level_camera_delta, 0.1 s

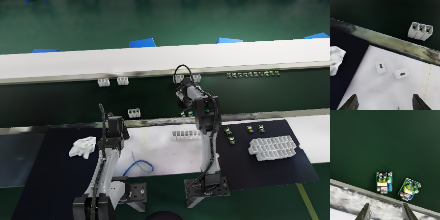R 116 926 640, -8 98 17, 91 0 42, 40. L -253 806 409, -27 75 60, 92 1 40, 66. Camera 984, -1 83 56, 100 1 0

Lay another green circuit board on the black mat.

R495509500498500497500 L500500500500500500501
